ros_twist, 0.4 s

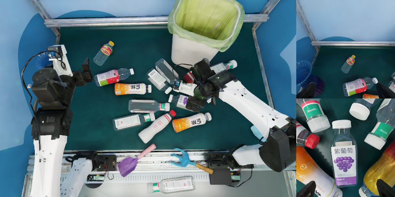R 270 -141 108, 8 17 -98, 93 -37 2, 90. L 341 311 336, 94 2 -35, 2 -100 0, 89. Camera 24 55 878, 31 0 -95, -2 -100 -1

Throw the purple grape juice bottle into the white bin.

right_twist: {linear: {x: 0.000, y: 0.000, z: 0.001}, angular: {x: -0.01, y: 0.00, z: 0.00}}
right_gripper: {position: 0.090}
left_twist: {linear: {x: 0.001, y: -0.001, z: 0.005}, angular: {x: 0.00, y: -0.02, z: 0.01}}
left_gripper: {position: 0.090}
